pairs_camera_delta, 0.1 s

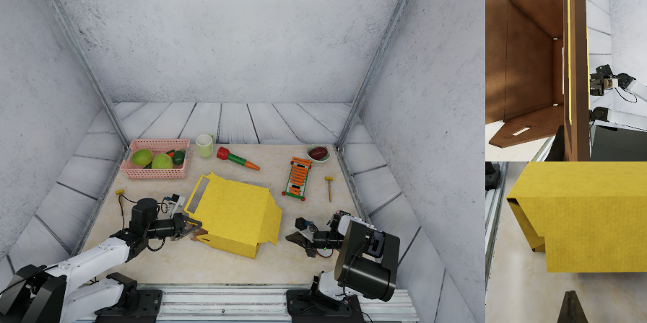R 166 275 811, -85 14 51, 27 -72 65, 0. L -152 219 786, 89 3 45, 39 -52 -76, 2. Camera 875, 1 -66 -75

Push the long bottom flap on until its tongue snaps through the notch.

R: position x=-2 y=-1 z=+0 rotation rx=-0.1 ry=+0.2 rz=-0.4 | L: position x=+2 y=+3 z=-1 rotation rx=-1.6 ry=+0.5 rz=+0.6 grip=-2
